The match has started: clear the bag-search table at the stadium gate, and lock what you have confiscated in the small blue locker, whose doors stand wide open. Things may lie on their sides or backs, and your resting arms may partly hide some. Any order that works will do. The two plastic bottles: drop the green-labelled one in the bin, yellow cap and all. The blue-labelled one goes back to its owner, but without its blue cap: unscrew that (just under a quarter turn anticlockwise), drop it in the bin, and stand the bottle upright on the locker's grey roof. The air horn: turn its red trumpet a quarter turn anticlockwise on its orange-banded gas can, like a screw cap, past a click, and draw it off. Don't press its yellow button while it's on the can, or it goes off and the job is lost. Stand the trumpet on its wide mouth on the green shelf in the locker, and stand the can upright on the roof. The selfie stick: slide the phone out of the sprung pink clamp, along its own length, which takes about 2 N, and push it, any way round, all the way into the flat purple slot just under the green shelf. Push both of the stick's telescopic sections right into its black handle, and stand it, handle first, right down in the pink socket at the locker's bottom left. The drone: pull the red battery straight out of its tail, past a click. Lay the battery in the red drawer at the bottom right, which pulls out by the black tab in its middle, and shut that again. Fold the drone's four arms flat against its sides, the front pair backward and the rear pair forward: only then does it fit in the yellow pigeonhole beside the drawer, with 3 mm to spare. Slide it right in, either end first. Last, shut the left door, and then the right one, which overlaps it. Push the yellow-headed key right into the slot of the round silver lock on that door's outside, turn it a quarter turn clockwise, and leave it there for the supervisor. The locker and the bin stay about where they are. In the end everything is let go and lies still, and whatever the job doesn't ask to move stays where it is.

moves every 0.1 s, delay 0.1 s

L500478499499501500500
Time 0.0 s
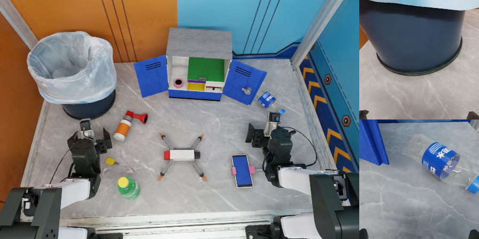C562 R579701346507544589600500493093 L414699342470536588595515526093

L501456498498502500500
L508440486494506499462
L515437477490510498462
L519465463482512499480
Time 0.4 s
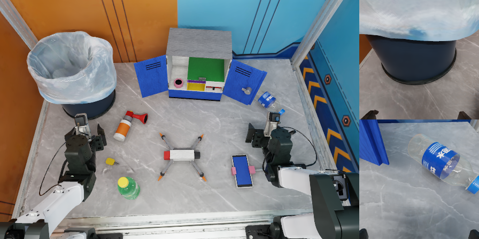C562 R579701346507544589600500493093 L416683341473534590596513524066

L521492456476512500500
L521508455474512500500
L523505455476512500500
L523494456480511499500
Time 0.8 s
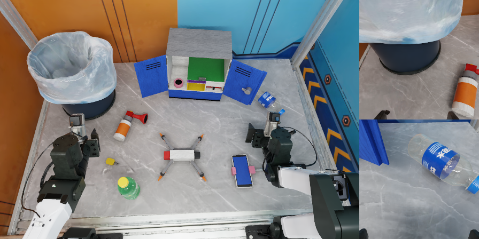C562 R579701346507544589600500493093 L421675330483548586598514511056

L523487457483511499500
L522485457484510499500
L521487457484509499500
L521488457484508499500
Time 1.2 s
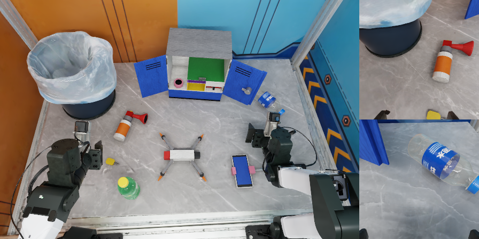C562 R579701346507544589600500493093 L430670318494560580599513497056

L521488456484508498500
L519487455485507498500
L517487455486506499500
L516490454486505499500
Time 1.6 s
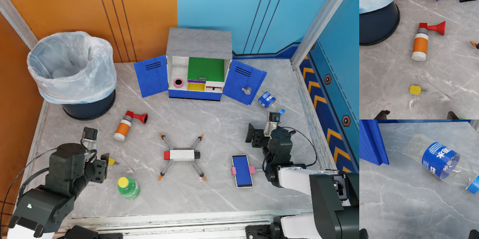C562 R579701346507544589600500493093 L439666307505571570598509483056

L514493454486504500500
L510495457487503500500
L502496469490500501500
L498501475492498501500
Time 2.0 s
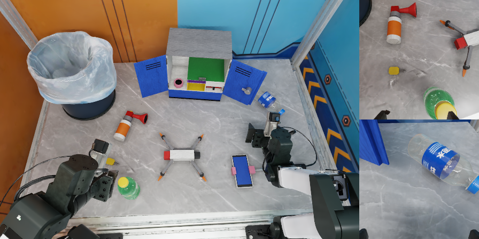C562 R579701346507544589600500493093 L448663294516578560595504470056

L498503478493498502500
L500503480494499502500
L499501483495499501500
L497499488497498501500
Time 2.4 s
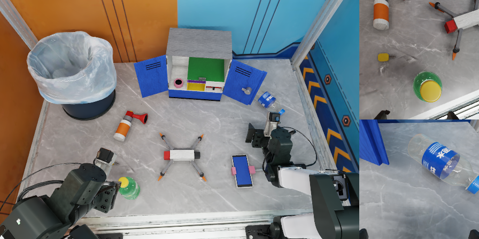C562 R579701346507544589600500493093 L450665287518583552594501467056

L497498490498498501500
L498497491
L497497492499498501500
L497497493499498501500
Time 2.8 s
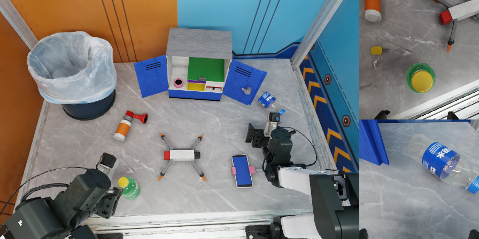C562 R579701346507544589600500493093 L452667283519585549594499465056

L496497494
L496496496
L494495498
L493495501501497501500
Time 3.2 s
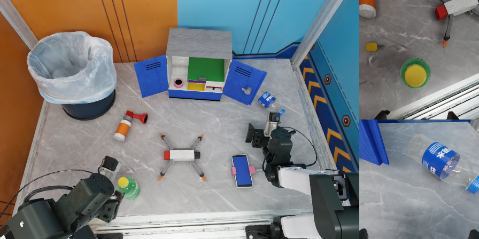C562 R579701346507544589600500493093 L453667281520586547594498465056

L493495501501498502500
L494495501
L494495501
L495495501
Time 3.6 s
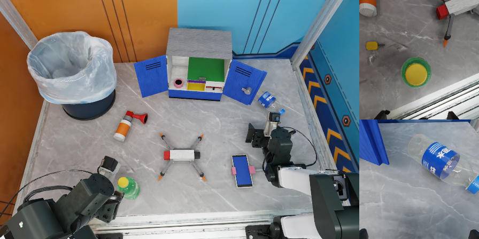C562 R579701346507544589600500493093 L452667281519586547594498465056

L496497501
L497499501
hold
hold
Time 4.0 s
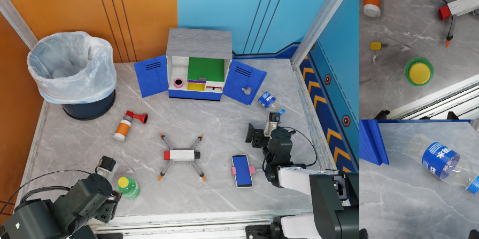C562 R579701346507544589600500493093 L451666281518586548594499466056

hold
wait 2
L505511508
L509519514
L512526518500500499500
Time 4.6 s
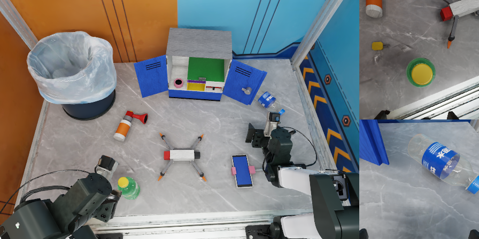C562 R579701346507544589600500493093 L451666282517586548595500467056

L513522513
L514519511500503497500
L514516510500503496500
L513518508499503497500
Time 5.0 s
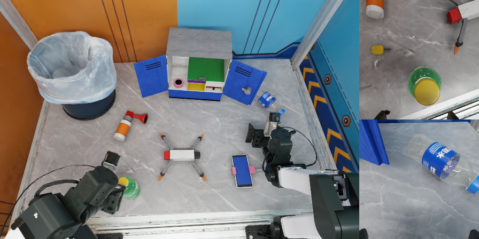C562 R579701346507544589600500493093 L452672287514586549595501469056

L512517507499503497500
L512515505499503497500
L511514505499503497500
L510513504499503498500
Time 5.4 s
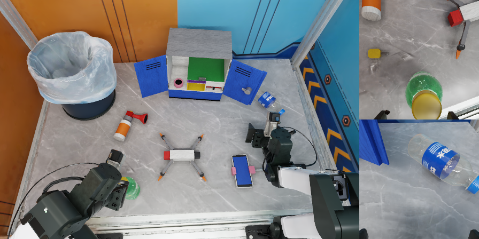C562 R579701346507544589600500493093 L453676289515586549595501469056

L509514504499503498500
L509514503499503498500
L508512502499502498500
L507509500499502497500
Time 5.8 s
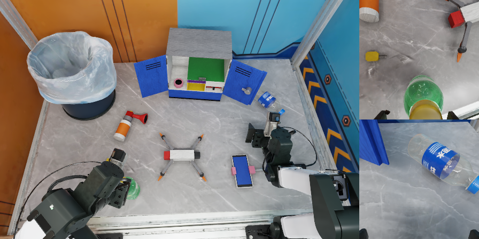C562 R579701346507544589600500493093 L454678291515586549595502469056

L507507499498502497500
L506507498498502498500
L506507498498503498500
L505507498498503498500
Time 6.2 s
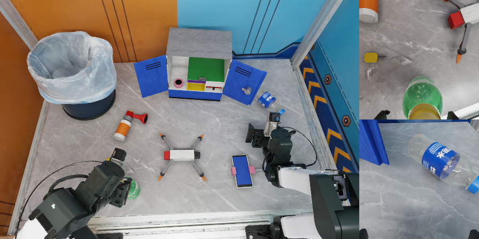C562 R579701346507544589600500493093 L454679291515586549595501469056

L505506498499502498500
L503503499
L502501499
hold
